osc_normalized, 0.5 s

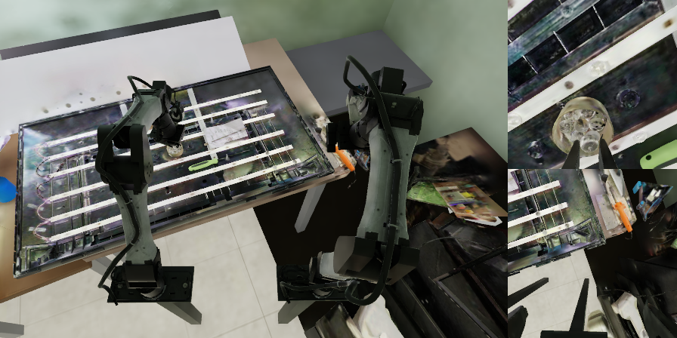R 273 -274 296, 43 0 -90, 2 -100 1, 92. L 454 222 47, 13 -6 -99, -23 -97 3, 14. Camera -171 -22 881, 53 -3 -85, -1 -100 2

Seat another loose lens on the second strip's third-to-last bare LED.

[0.000, 0.000, 0.000, 0.000, 0.000, 0.000, -1.00, -0.057, -0.449, 0.031, -0.012, -0.038, -0.150, 0.77]
